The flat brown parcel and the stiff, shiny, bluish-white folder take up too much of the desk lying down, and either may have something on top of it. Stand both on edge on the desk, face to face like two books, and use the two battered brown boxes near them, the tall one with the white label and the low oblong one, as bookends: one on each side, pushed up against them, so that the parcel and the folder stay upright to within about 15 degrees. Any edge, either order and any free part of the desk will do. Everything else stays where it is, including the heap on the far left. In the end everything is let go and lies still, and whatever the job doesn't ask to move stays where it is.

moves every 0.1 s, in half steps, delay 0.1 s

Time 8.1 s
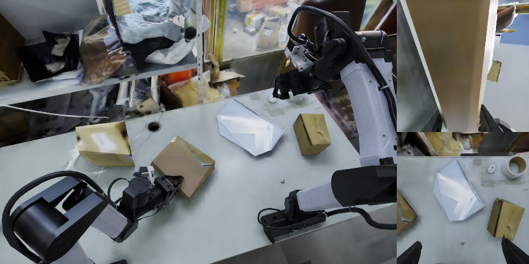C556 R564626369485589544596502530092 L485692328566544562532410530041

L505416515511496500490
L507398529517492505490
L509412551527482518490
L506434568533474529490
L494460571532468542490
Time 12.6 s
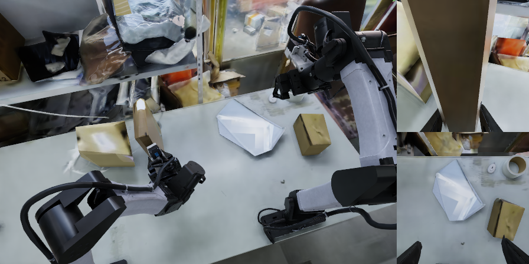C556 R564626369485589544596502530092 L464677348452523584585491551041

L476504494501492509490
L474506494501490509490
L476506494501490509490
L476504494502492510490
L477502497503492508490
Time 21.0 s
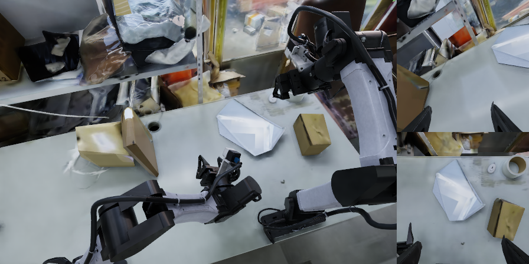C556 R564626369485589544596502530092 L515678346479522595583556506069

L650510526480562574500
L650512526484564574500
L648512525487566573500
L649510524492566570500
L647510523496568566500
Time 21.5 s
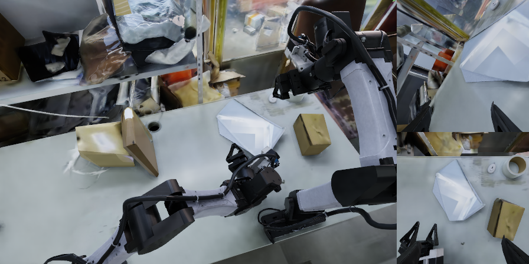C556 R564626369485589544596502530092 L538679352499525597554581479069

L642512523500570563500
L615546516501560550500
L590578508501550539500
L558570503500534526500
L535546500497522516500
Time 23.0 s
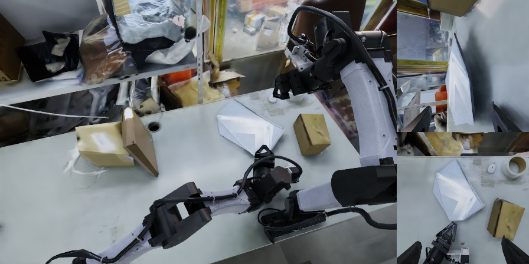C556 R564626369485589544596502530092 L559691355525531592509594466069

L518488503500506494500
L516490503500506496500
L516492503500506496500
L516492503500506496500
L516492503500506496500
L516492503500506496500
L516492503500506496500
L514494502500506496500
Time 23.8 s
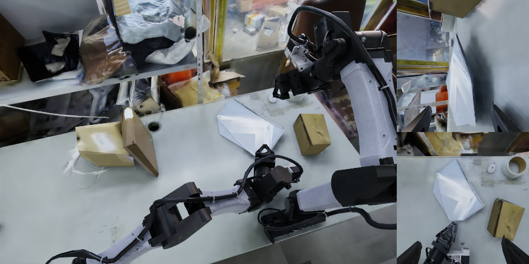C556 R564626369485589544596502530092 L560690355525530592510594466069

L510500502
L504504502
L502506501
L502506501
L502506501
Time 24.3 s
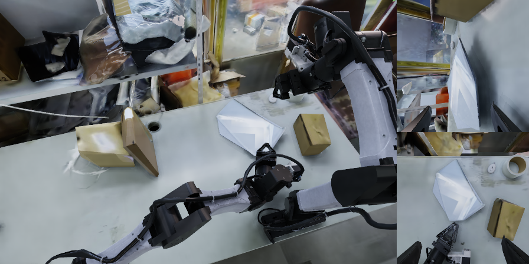C556 R564626369485589544596502530092 L561689355527529592511594467069

L503506499
L505516513497500501479
L510528528498500499479
L510528539497500501489
L506528542
L508516538
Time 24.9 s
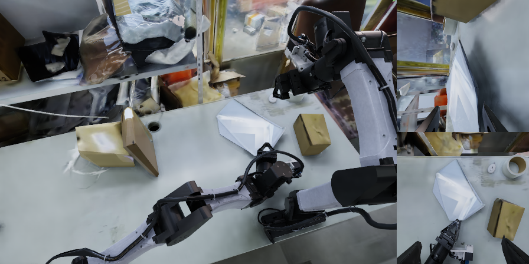C556 R564626369485589544596502530092 L563691360526529592513593467049

L512506533
L514504528
L511506524
L508508517
L505508515
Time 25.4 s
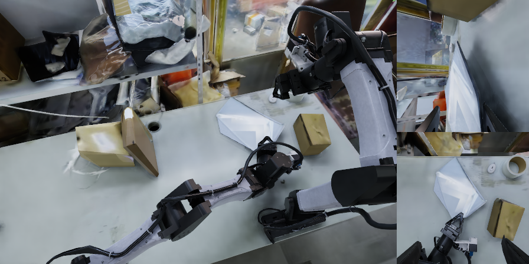C556 R564626369485589544596502530092 L565692367527530592513593466049

L505506513
L505506515
L504506517
L504506517
L503508512
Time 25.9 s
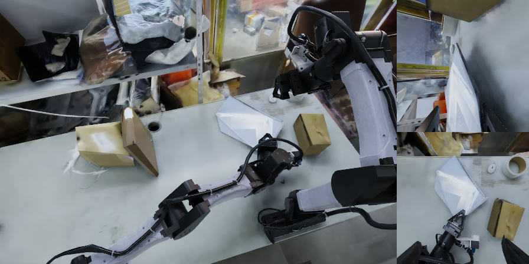C556 R564626369485589544596502530092 L566692370527530592512593466049

L501508507
L501506503
L500506500
L500506500
L500508500
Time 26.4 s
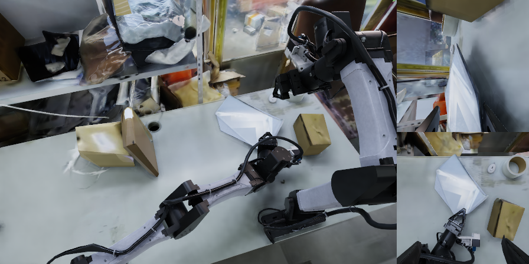C556 R564626369485589544596502530092 L566692371527530592513593466049

L500508500
L500508500
L500508500
L500508500
L500508500
L500508500
L500506500
L500506500
L501506498
L500504500
L501504498
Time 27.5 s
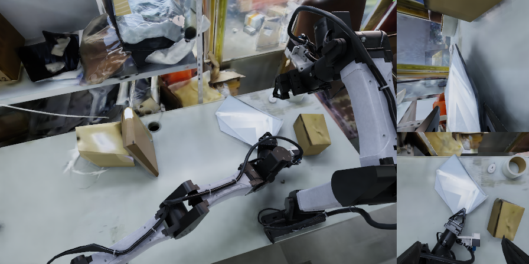C556 R564626369485589544596502530092 L566692372527530592512593466049

L500504500
L500504500
L500504500
L501504498
L498506499
L501504498
L499506497
L498504499
L499506497
L501512498
L501518498
L500522500
L499522502
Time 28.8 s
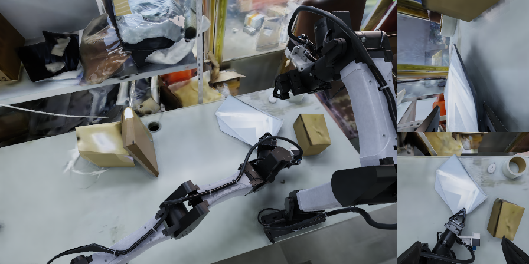C556 R564626369485589544596502530092 L566693372527530591512593466048

L499514508
L497514512
L495514513
L495514513
L495516511
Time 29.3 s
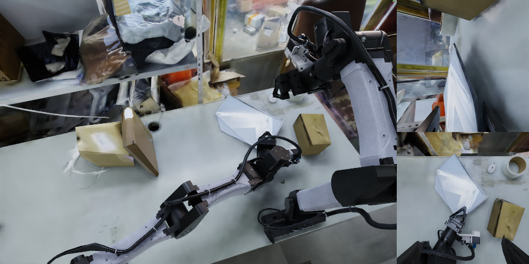C556 R564626369485589544596502530092 L566694374527529592513593466048

L496516509
L497516507
L497516507
L498516506
L496516505
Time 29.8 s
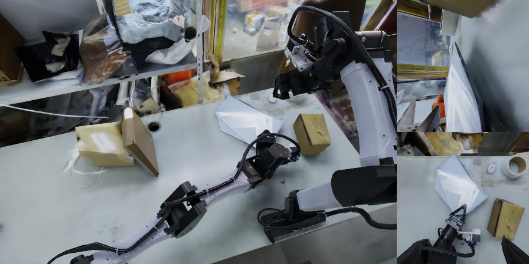C556 R564626369485589544596502530092 L566694375527529592513593466048

L495514502
L496516500
L496516500
L496516500
L496516500
L496516500
L496516500
L496516500
L496516500
L496516500
L496516500
L496516500
L496516500
L496516500
L496516500
L496516500
L496516500
L496516500
L496516500
L496516500
L496516500
L496516500
L496516500
L496516500498500504460
L496516500498500504460
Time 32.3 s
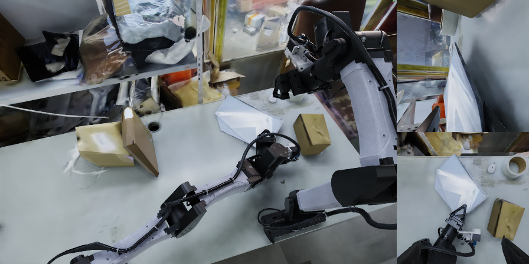C556 R564626369485589544596502530092 L565695376527530591512593466027

L497508501499500502474
L499506497499500502491
L499508497499500502492
L499510497499500502492
L500512496498500504493
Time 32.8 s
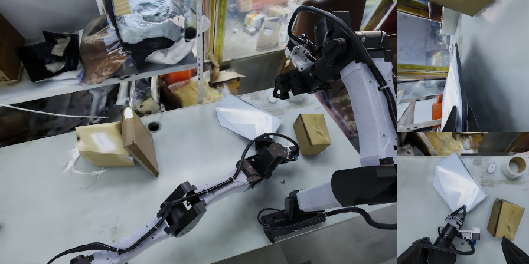C556 R564626369485589544596502530092 L565694376527529592513593467009

L500514496
L500512496
L500512496
L500512496
L500512496
L500512496
L498500495
L497488492
L493474491
L492458488
L489442485
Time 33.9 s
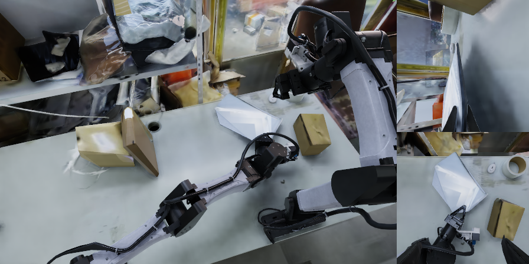C556 R564626369485589544596502530092 L564693376527529592512593467008

L486428481
L484412480
L485396479
L494404484503500493494
L502408490507500490494
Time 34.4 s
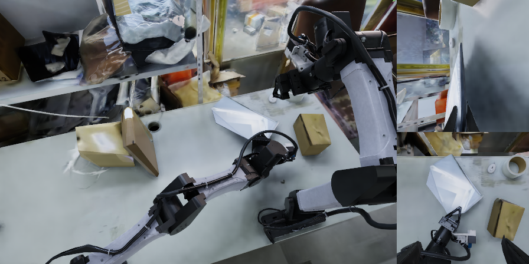C556 R564626369485589544596502530092 L560690373526534590507593463007

L508414492507500488494
L508418492507500488494
L509414495507500488494
L509412493508500486494
L509410495508500486494
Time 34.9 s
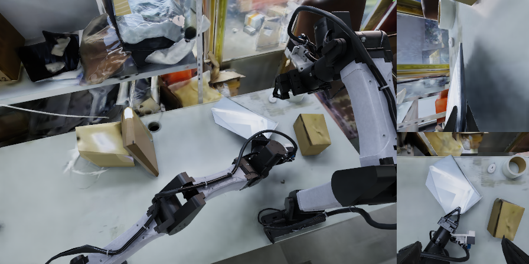C556 R564626369485589544596502530092 L560690373525535590506592462007

L509412495508500486494
L509412495508500486494
L510412496508500486494
L510412496508500486494
L510412496508500486494
L510412496508500486494
L510412496508500486494
L509416495507500488494
L505434498507498490494
L501464498502498494494
L500492500
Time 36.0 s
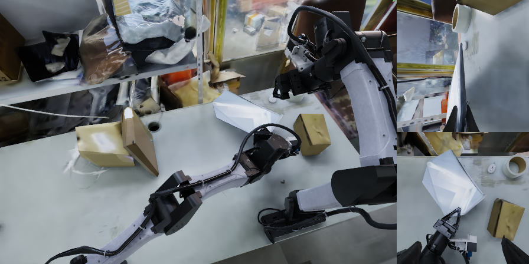C556 R564626369485589544596502530092 L560679373527531591511593465007

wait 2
L500496500
L500496500
L500496500
L500496500
L500494500
L479492489492508514494
L458486476482516527494
L443478461477526538494
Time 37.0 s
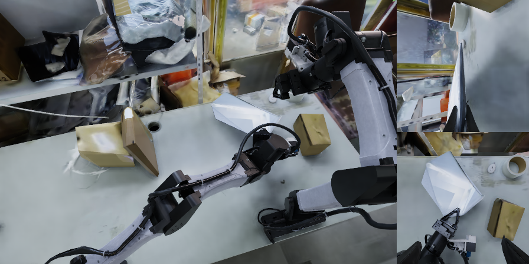C556 R564626369485589544596502530092 L558681371527536589506592461007

L440462457477532538494
L416464458477534540494
L396476458476534542494
L381488458476532542494
L376494460477532540494
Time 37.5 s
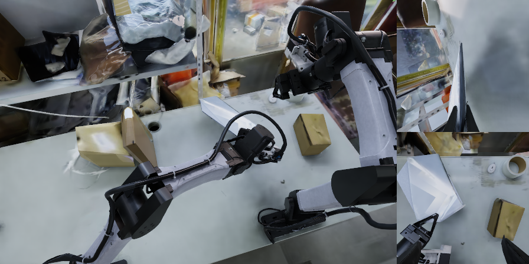C556 R564626369485589544596502530092 L537672361527561575471579446007

L375500458478530541494
L375504456481530540494
L374506453484530543494
L372508453484532543494
L372504453484532543494
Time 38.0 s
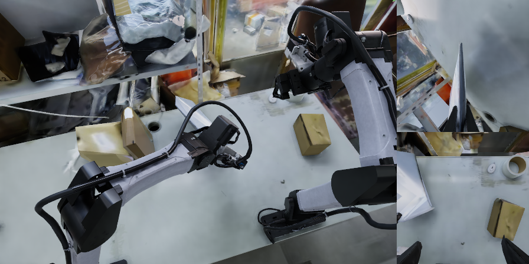C556 R564626369485589543596502530092 L511669354519575564448563442007

L372500453485534541494
L375500445482534538494
L379502438479534535494
L390514421476532531494
L400524408474530530494
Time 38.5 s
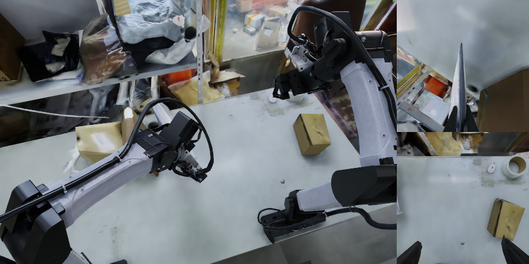C556 R564626369485589543596502530092 L480664342507586551425539446007

L441528434480522522494
L476526468486516512494
L496526490491510507494
L496528490491508505494
L496528490491506505494
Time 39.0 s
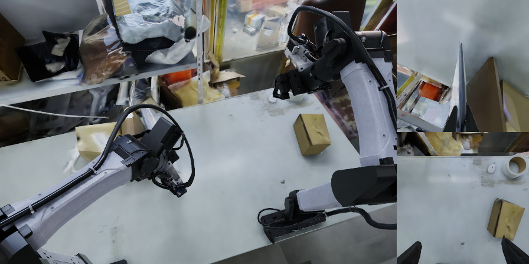C556 R564626369485589543596502530092 L473664335505588546419531450007

L493528491491504505494
L495524491491504505494
L495524491491504505494
L495524491491504505494
L495524491491504505494
L495524491492504503494
L496524494494502504494
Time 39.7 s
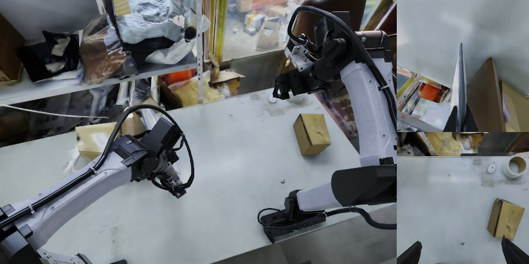C556 R564626369485589543596502530092 L473665335505589545418530451007

L498520495494502504494
L499516497
L499514497
L499514497
L501514498
L499514497
L501514498
L501514498
L501514498
L501514498
L501514498
L501514498
L500514500
L500510500
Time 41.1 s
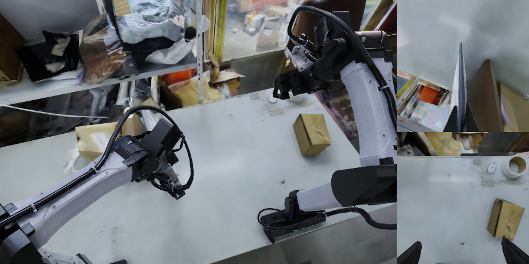C556 R564626369485589543596502530092 L472666334504590544418528451007

L498508499
L498508499
L498508499
L489514495
L480520491499502502494
L472522490499504502494
L475510492503506499494
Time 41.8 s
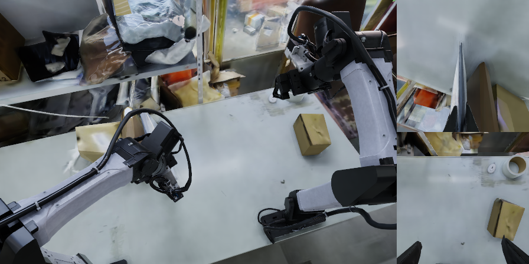C556 R564626369485589543596502530092 L470670333502591541417524450007

L484494496506506496494
L488494497506504496494
L490498498506504496494
L488500497505502498494
L491498496
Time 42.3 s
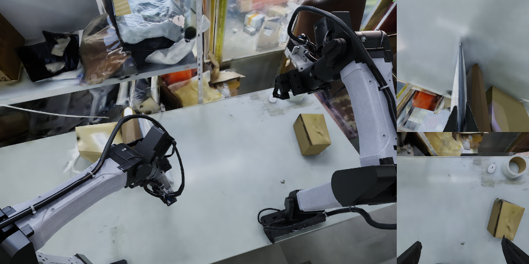C556 R564626369485589543596502530092 L467673332503591541415525453007

L494500498
L494506500
L494508500
L494504498
L495502496
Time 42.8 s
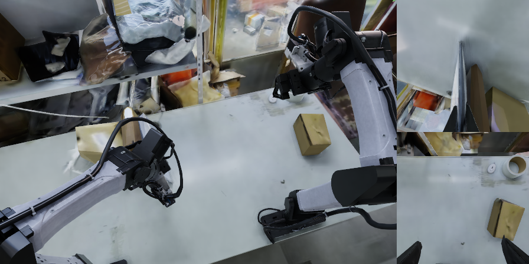C556 R564626369485589543596502530092 L466674332504590543415525454007

L495500496
L495500496
L494500498
L494500498
L494500498
L494498498
L494498498
L497498497
L497498497
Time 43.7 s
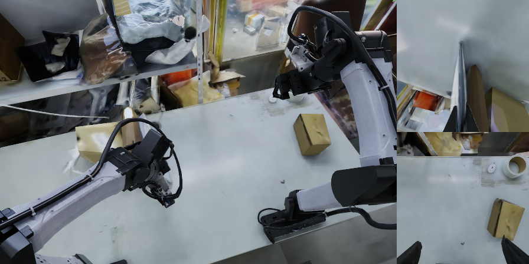C556 R564626369485589543596502530092 L466675332504590543415525454007

L496498498
L496498498
L496498498
L496498498
L496498498
L498498499
L498498499
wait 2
R534528497494508500500 L498498499501498498530
R567558496486516498500 L500498500501498498530
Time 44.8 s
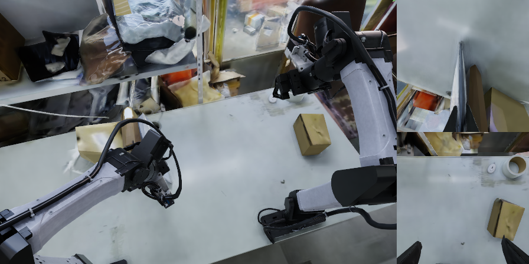C556 R565627369485589543596502529092 L466675331504590543415526454011

R593580491480520496500 L502496501501500498519
R593582490482516497500 L504494502
R592582487484514497500 L503468488
R591586486483512499500 L502444475
R589588485480512500500 L505418472
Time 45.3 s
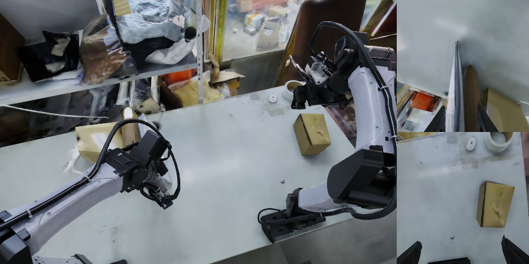C556 R585642367494594534599502511092 L463675329503591540415523453035

R589592485480512500500 L514400482509500493500
R589594484480512500500 L507390483512488488500
R591592480482512501500 L490388483511476483500
R563600490487508501500 L474404494511456474500
R537610500489502500500 L464422509511442468500
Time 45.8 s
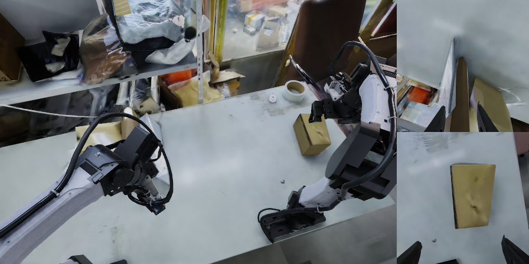C556 R604660365498597525600503497092 L460659321503592539419525446035

R512578498491498501500 L455442514508434466500
R505542489491498501500 L453448515507432464500
R504514491 L455448514507432462500
R505510493 L456446512507432462500
R505508493 L457444508507432462500
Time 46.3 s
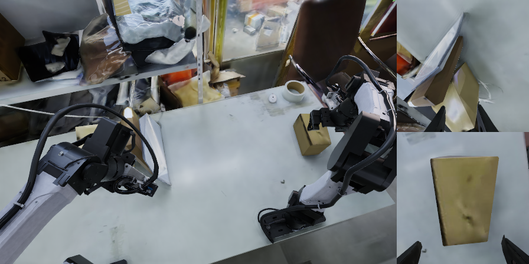C556 R606670366497598521600503497092 L447651322500590543455539419035

R505510493 L457444508507432462500
R505510493 L457444508510432461500
R503510493 L457444508510432461500
R503510493 L458446506510432461500
R503508493 L457444508509432463500
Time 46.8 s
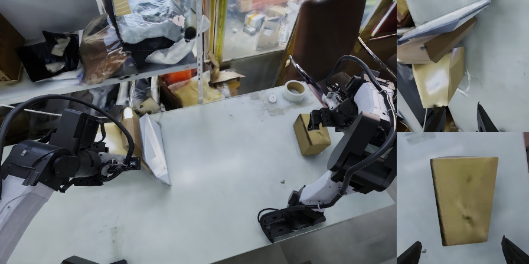C556 R606670366498598521600503497092 L435645322497590544505544411035

R503508493 L456446507511432463500
R505508493 L456446507511432463500
R505508493 L456450505511432463500
R503508493 L456450507513432464500
R503508493 L456452507513432464500
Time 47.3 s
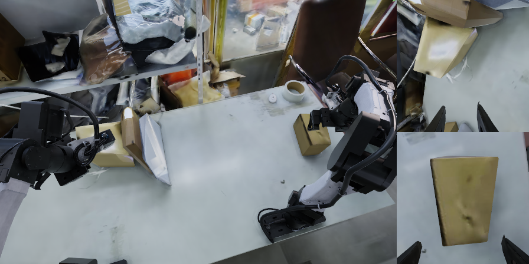C556 R606670366498598521600503497092 L423638321493589546558541429035

R505508493 L454454507513432464500
R503508493 L453456508511434463500
R505508493 L453460508511434463500
R505508493 L454462511511434463500
R505508493 L452462510513434464500
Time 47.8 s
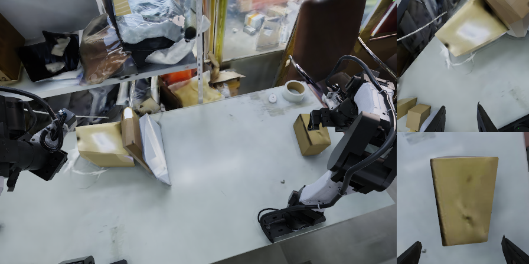C556 R606670366498598521600503497092 L412632320490588546588530463035

R505508493 L452460510512434466500
R503508493 L450462509512434466500
R502508494 L450462509512434466500
R502506496 L449464509512434466500
R502504496 L467472510511454474500
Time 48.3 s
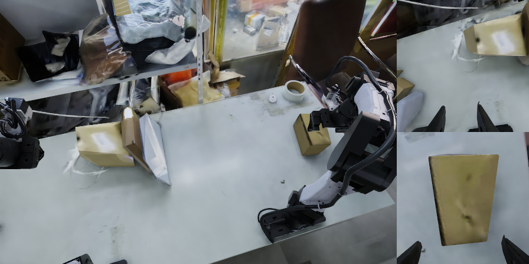C556 R607671365498598521600503498092 L400627319486588545599511508035

R502504496 L487480514509476484500
R502504496 L501486513508492492500
R503504497 L501486513505498498500
R502504496 L501486513
R501504498 L499486513
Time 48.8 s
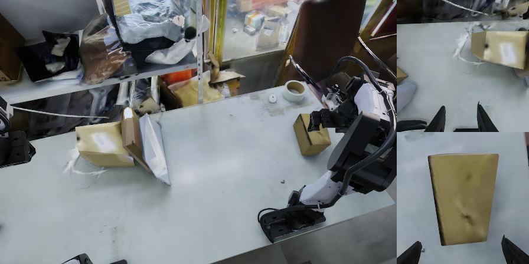C556 R607671365498598521600503498092 L397625319486588545597503524035

L499486513
L499486513
L499486513
L499486513
L500490511
L501494507
